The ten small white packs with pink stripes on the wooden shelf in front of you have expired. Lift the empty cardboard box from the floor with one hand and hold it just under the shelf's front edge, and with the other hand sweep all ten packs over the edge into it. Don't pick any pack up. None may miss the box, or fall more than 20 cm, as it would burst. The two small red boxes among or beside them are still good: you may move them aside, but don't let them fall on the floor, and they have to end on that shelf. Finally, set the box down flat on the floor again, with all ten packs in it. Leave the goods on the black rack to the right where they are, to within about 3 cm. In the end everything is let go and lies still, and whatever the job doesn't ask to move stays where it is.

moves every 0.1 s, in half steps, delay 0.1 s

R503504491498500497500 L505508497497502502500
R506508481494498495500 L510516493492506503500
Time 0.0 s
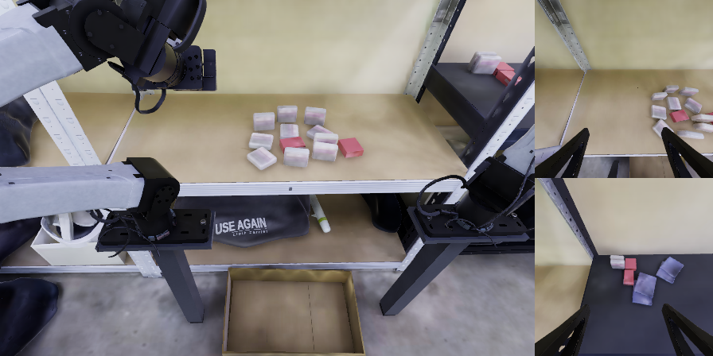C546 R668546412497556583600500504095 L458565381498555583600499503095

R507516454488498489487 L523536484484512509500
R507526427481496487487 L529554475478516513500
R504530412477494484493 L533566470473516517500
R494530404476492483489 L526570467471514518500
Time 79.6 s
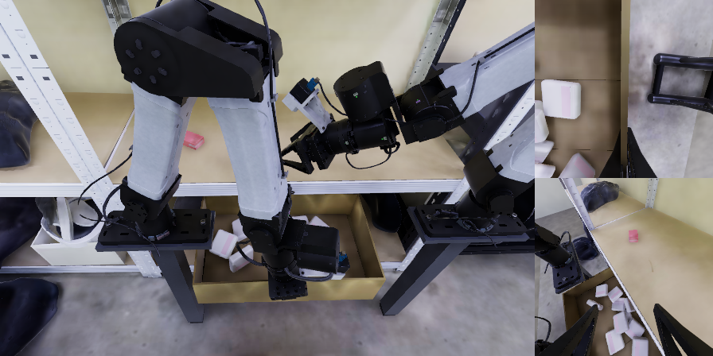C546 R509594362426556537549508587074 L514648314523597500504499400005

R608512505494544470500
R611504505495546472506
R612494507496548473506
R599486506498544477500
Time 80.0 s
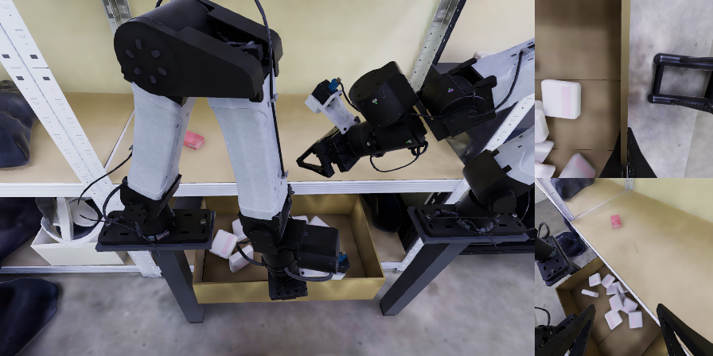C546 R522594360439566545564507576082 L514648314523597500504499400005

R599476509501544480507
R599478509501544480507
R598478507502540479500
R584480512505534482500
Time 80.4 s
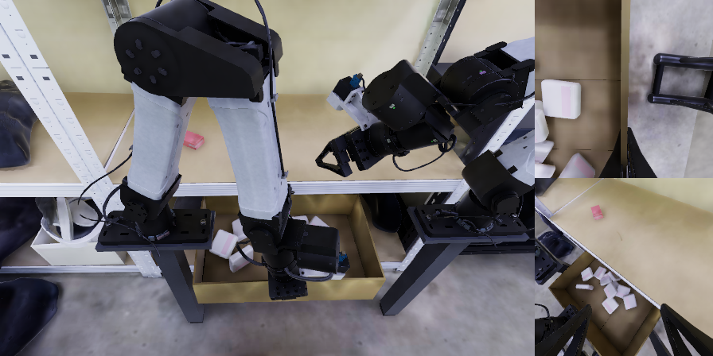C546 R532592358451572550576507565090 L514648314523597500504499400005

R576480515506530484500
R569482515509526484500
R561478514510522486500
R554476514509518489500
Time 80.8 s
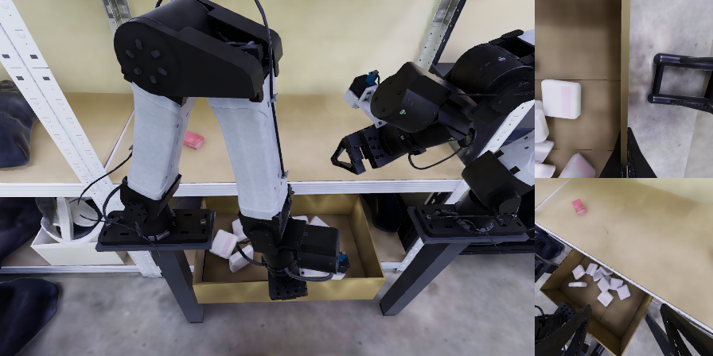C546 R540591357461576552583505555090 L514648314523597500504499400005

R547478516510516490500
R545478515510514490505
R544476514512514489505
R544474514512512489500
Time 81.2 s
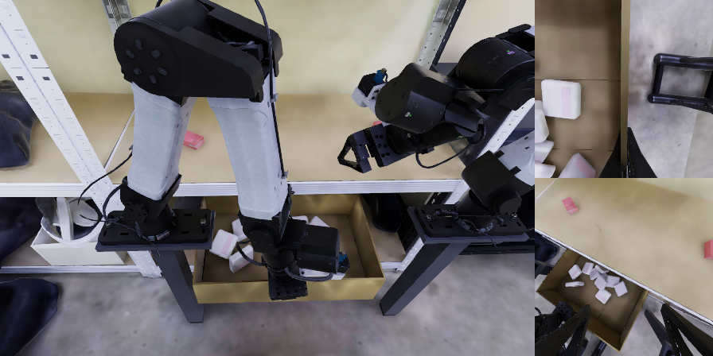C546 R543590357465578553586504550093 L514648314523597500504499400005

R542474515513512491500
R536478516513510491500
R531480517514508492500
R526478516514506492500
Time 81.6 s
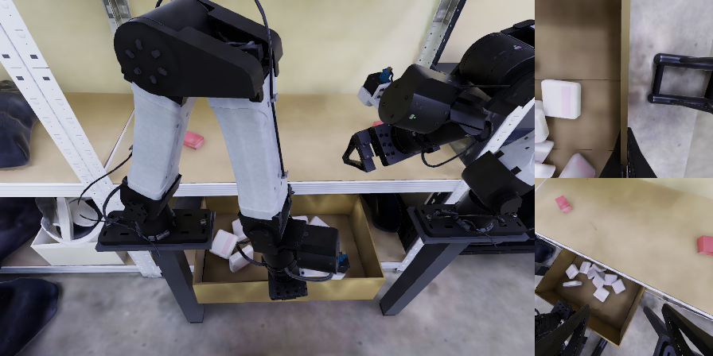C546 R545590356468579553588503547094 L514648314523597500504499400005

R524478517515504494500
R521478517515502494500
R521478517515502494500
R520482515513502494500
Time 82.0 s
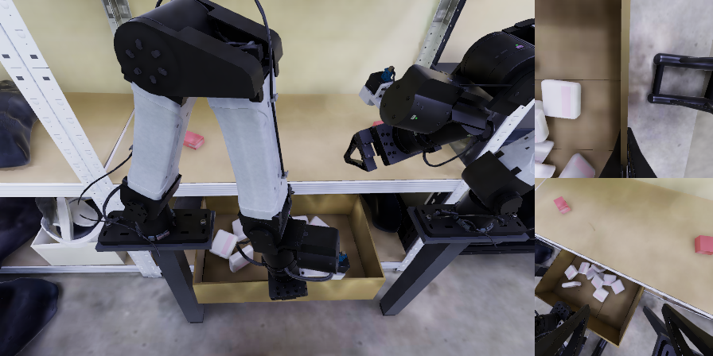C546 R546589357469578554588503547094 L514648314523597500504499400005

R518488515510502493500
R514496510507502493500
R509500506504502495500
hold
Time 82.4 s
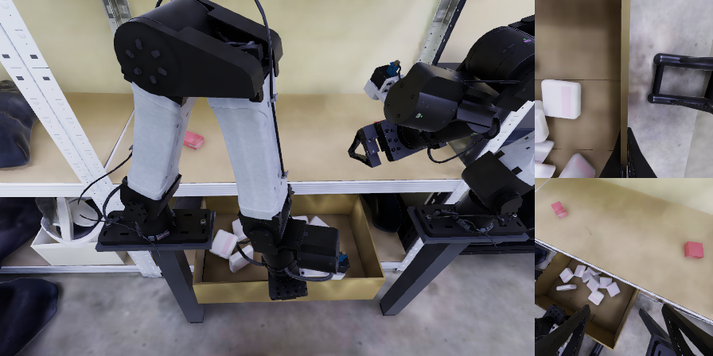C546 R548587358471576558589498546094 L514648314523597500504499400005

hold
hold
hold
hold
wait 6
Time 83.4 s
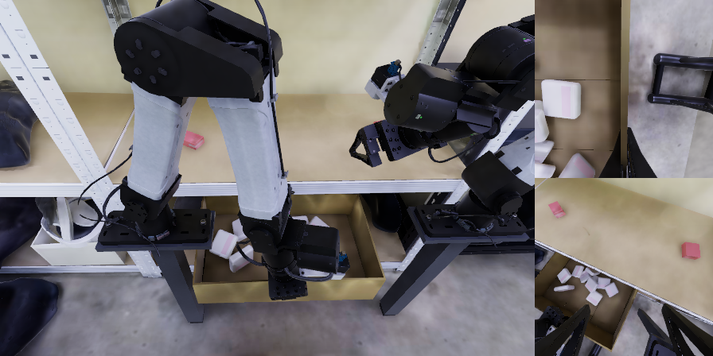C546 R549587359472576559589497545094 L514648314523597500504499400005

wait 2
L500508497
L503518493
L502536486
L503552481501502502496
L511568470500502500496
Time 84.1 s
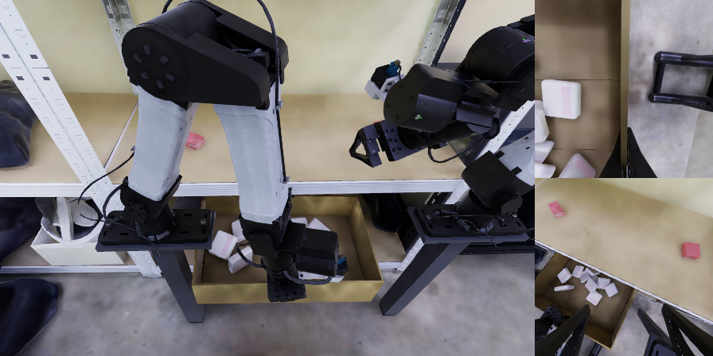C546 R549587359472576559589497545094 L512651313521598500502500400005

L522574465498502497496
L529580461495500493496
L527558469495498493496
L523560470495496493496
